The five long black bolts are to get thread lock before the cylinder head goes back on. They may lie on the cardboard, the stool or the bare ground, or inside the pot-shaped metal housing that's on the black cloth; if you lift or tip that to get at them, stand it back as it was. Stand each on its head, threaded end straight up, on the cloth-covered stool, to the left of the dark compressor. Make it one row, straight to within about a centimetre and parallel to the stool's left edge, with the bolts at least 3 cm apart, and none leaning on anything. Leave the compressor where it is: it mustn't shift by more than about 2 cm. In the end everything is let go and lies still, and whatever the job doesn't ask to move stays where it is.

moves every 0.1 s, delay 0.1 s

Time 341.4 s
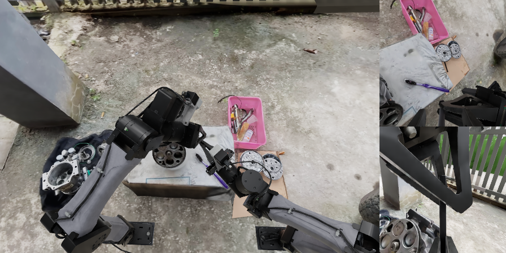C563 R505639308436493577577483562007 L504632311560575529576459449041

hold
L498501501500500500460
L498501501501500501460
L498502501501500501480
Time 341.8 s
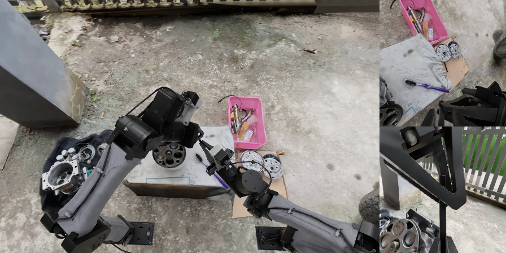C563 R505639308436493577577483562007 L504632312559575530576460449014

R499502500 L500501499500501500494
R499502500 L499501500500501500494
R499502500 L499501499500501500494
R499502500499499499522 L500501499
R499502500499499499522 L500501498
R499502500499500499516 L500501498
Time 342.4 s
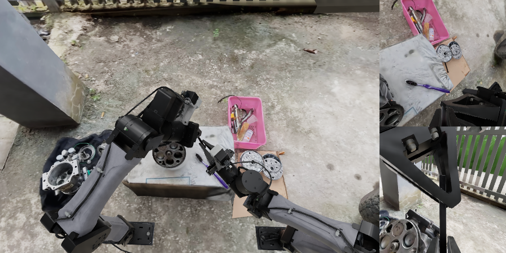C563 R506639308437492577577483562028 L503632312559575530576460449007

R500502501 L500502499
R500502500 L500502499
R499502500 L500502499
R499502500
R499502500
R502502497 L500502499
R505503494500499500500
R514505485 L496498501501500500494
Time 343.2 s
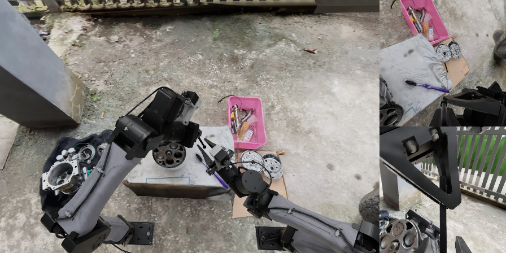C563 R506640308436493577577483562028 L504632312560575529576459449007

R523504476500498501500 L493496502501499500494
R528508480499499503500 L478491506504495499494
R528516488496501502500 L462485510506490499494
R528538507490506500500 L441481509510485499494
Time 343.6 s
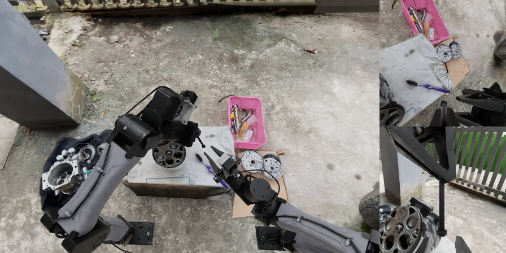C563 R512645303436495577576483563028 L501633313559575530577459451007

R530552520486510499500 L429473503515482499494
R538556529484514500500 L420473498519480501494
R541559531482516500500 L418476498521478504494
R547558527482517501500 L418489501519477507494
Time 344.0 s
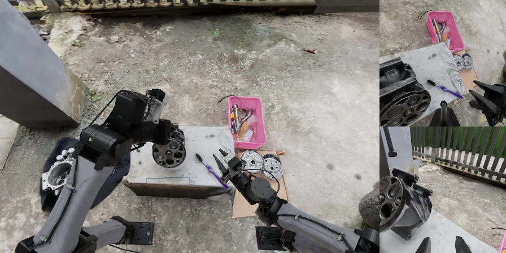C563 R522663308444509583582487556028 L480629315552571548585462464007

R550553524483518502500 L420499503517476510494
R555553520484520502500 L423514504513476512494
R556552518484520503500 L427522503511477514494
R558551514484522503500 L436534502507480516494
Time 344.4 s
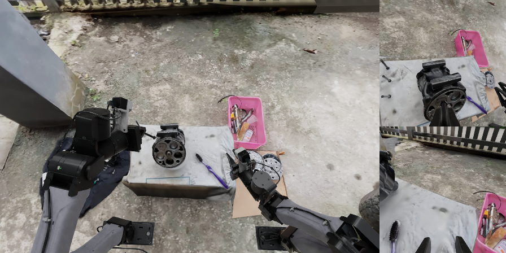C563 R542685316465530589592495538028 L453635314531567567595472485007

R559549512484523504500 L443541501504483517494
R559548508484523504500 L454551501500488517494
R560548506484524504500 L461556500497490516494
R559550501484525504500 L470560500494494515494
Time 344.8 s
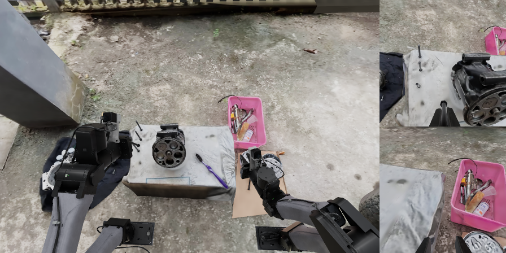C563 R559701318483545588598500519028 L441652313515573566599483497007

R557550497484525505500 L476561500492496515494
R555552492484526506500 L481558501492498513494
R553552488484526506500 L484558502493498512494
R542554480483524506500 L488547503496499509494
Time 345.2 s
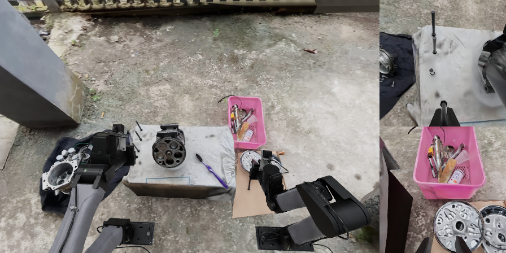C563 R580722315505564577599505490028 L436677311504584554600494501007

R534555475482522506500 L490536504501499507494
R514554469483516506500 L491518507504499506494
R500552466483511505500 L492509507505499505494
R488548471486505503500 L493501507504498505494
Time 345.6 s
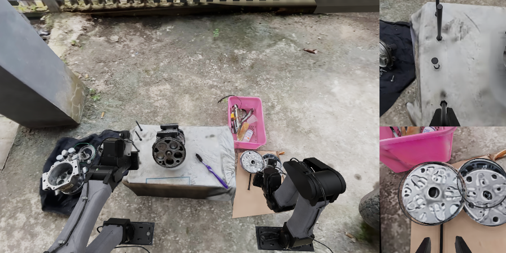C563 R587742302512580558596505473028 L435688311502585553600497501007

R480543478488500502500 L493499505503498505494
R485539490492500500500 L493499502501498504494
R493536497494502499500 L493500500500498504494
R500527500496503498500 L493500499500498504494
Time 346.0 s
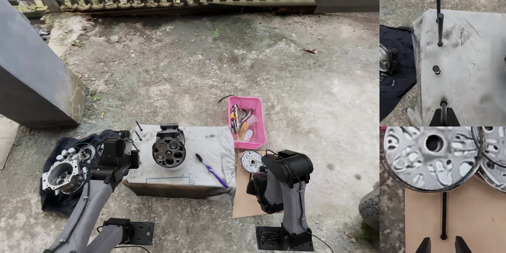C563 R581754296509587549597504476028 L435688312502584555600497501007

R503519500497503498500 L494500499500498504494
R503509500498503498500 L493500499500498504494
R504506498498502498500 L493500499500498504494
R504505496498502498500 L494500499500498504494
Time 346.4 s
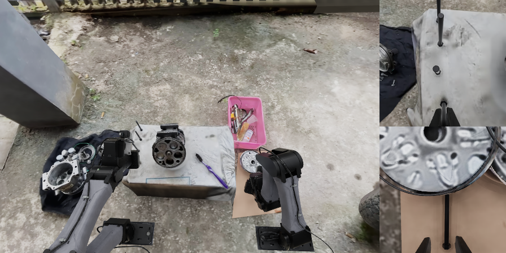C563 R580759298509588547597504475028 L435688313502584555600497501007

R505505495498502497500 L494500499500498504494
R504505496498502497500 L494500499500498504494
R505506496498502497500 L494500498500498504494
R505505496498502497500 L494500498500498504494
R505505495497502497500 L495500498500499503494
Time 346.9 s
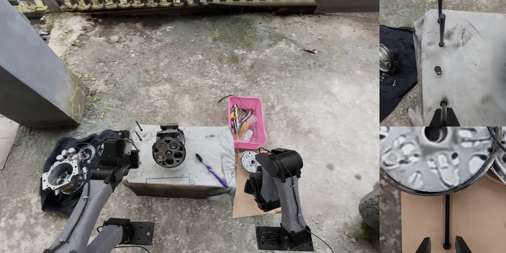C563 R580759298509588548597504475028 L434688313500584555600498502007

R505505496498502497500 L496500498
R505505496498502498500 L496500498
R505505496498502497500 L496500498
R505505496498502497500 L496500498
R505505496497502497500 L496500498
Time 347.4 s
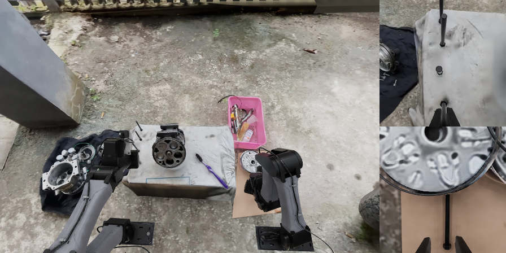C563 R580759298509587548597504475028 L434688313500584555600499502007

R505505496497502497500 L496500498
R505505495497502497500 L497499499
R506505495497502497500 L498499499
R506505495497502497500 L498498500
R506505495497502497500 L499498500
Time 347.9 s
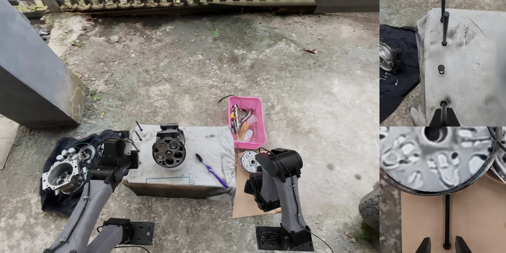C563 R580759298509587548597504475028 L433688312499584555600500502007

R505505495497502497500 L499498500
R505505495497502497500
R505505495497502497500
R505505494497502498500
R505505494497502498500
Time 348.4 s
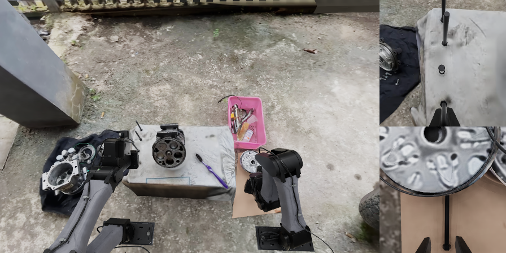C563 R580759298509587548597503475028 L433688312499584555600501502007

R505505494497502498500
R505505494497502498500
R505505494497502498500 L500501498499499500494
R505505494497502498500 L500504497
R504505494497502498500 L499507496498498499494
R504504495497501498500 L500509495497497498494
R502503497 L500509495497497498494
R501502498 L500510497498497498494
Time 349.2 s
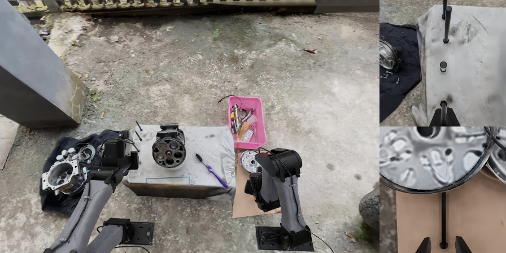C563 R581760297511588546596502473028 L433689311498584553600501502007

R501501499 L500513497498497498494
R501501498 L500511498499497498494
L500510500
L500510502
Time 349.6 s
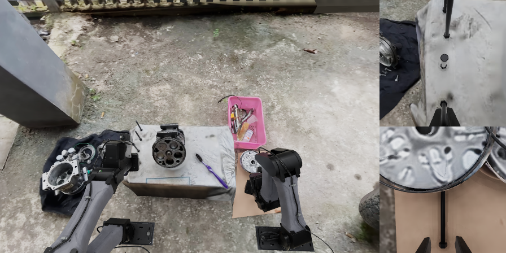C563 R581760297511588546596501473028 L433692310498585552600501503007

L500509502
L500510502
L500511501
L500511501
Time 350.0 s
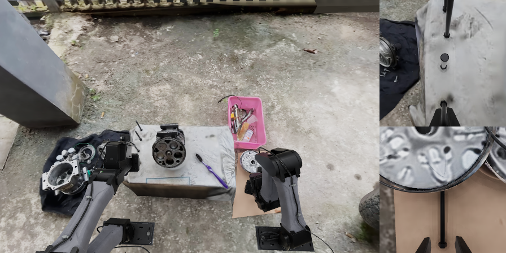C563 R581761297512588545596501473028 L433693311498585553600501503007

L501513500
L501516498497498499494
L500517497496498499494
L500500500500500500494
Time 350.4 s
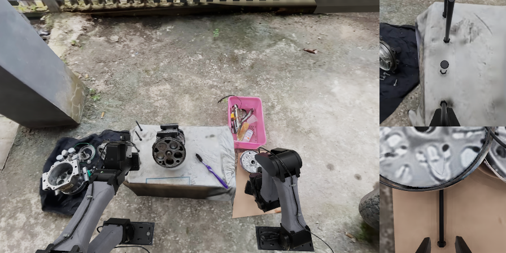C563 R581761296512589545596501473028 L433693312498583556600500503007

L500500500
hold
hold
R499508502 L500501499499500500514
R498516502498500500500 L500502499
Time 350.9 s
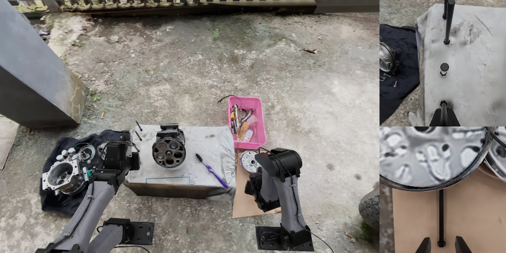C563 R581761296512589545596501473028 L433693313498583556600500503008

R497521503 L500502499499500500522
R496520503498500500500 L500502499499500500511
R498518500 L500502499499500500506
R500517498498500499500 L500502499
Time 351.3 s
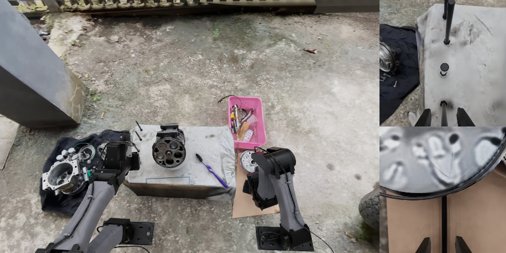C563 R580768298512589544596500474028 L433693313498583556600500503030

R501515497 L500501499
R501514498498500499500 L500499499
R500511500 L500496498
R500510500 L500493497
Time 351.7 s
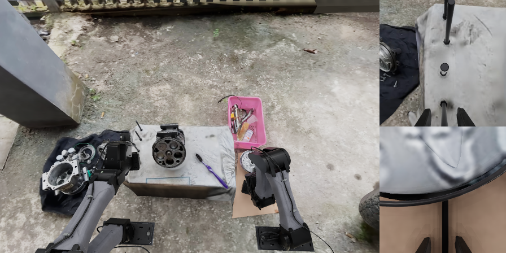C563 R580772298513590542596499474028 L433693313498583556600500503030

R501507498499500500472 L501488495
R501505497499500500472 L501483494
R502505494498500500490 L501474494
R502505494497500500494 L501470493
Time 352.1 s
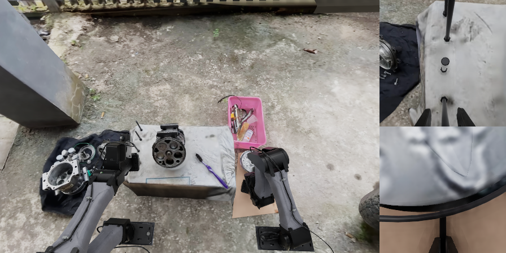C563 R580773299513589543596499474007 L433691311498583556600501503030

R502505494497500500494 L501468490501500500500
R502505494497500500494 L502468487
R502498488497499499494 L503468486501500499500
R502490483496498499494 L504466487501501499500
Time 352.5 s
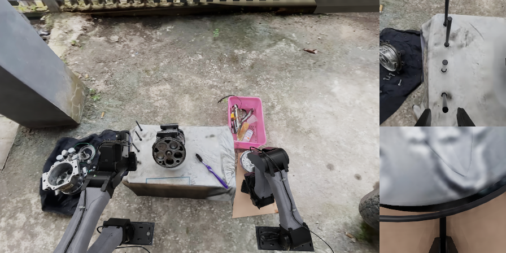C563 R580773299513589543596499474007 L433682309498581559600501503030

R499483476496495499494 L506465487503501498500
R496476467495492499494 L508463487505501497500
R491465473498490500494 L511461488507502496500
R488457482502488501494 L513459489509503495500
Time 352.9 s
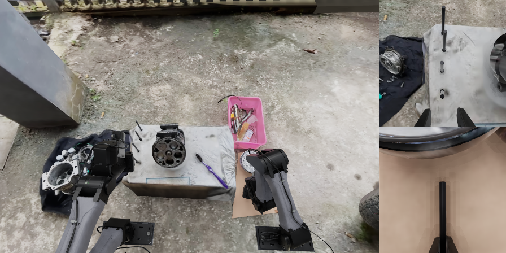C563 R580770290513592537598495478007 L434673307499578563600500502030

R486450502508486501494 L516458490510504494500
R486449516512484500494 L519458490511505493500
R486447535518482498494 L522459491510506492505
R487445546521480496494 L524458491510507491505
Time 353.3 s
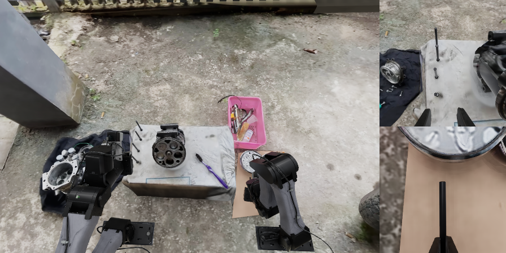C563 R575753292506588548600497492007 L438660305504568573600498497032

R491441550524481494494 L526459491509508491505
R494437552525483493494 L528459490508509490500
R495433549526486493494 L530460489507510490500
R493429548527487493494 L530461489506511490500
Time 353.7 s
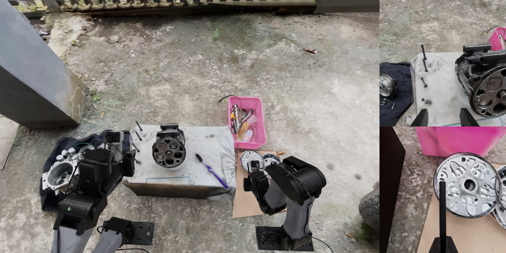C563 R572737306501575566600494505007 L444650303513562578599493489036

R490426543528488493494 L532463488504512490500
R488423543529489494494 L532464487503512490500
R483419541530489494494 L534465487502513490500
R479413541531489495494 L534466487501513490500
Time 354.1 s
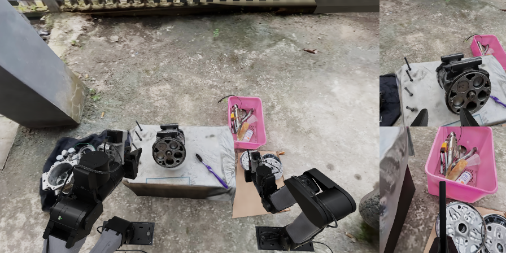C563 R569718317497558582598486514007 L452639301526555580597488477036

R471408535532488497494 L535470488499513490505
R466405528532488498494 L536473489497513490505
R457407516531486499494 L537476488495514491500
R453407509530485501494 L537475488495514491500
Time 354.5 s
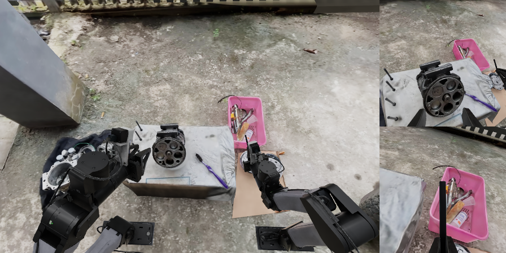C563 R559693327487533594595478521007 L463629298541551575591482462041

R449409500528484502494 L538476487494514491500
R447409493528484504494 L538477487493513491500
R443413484526482506494 L537482488492512492500
R442417478524482507494 L535486490491511494500
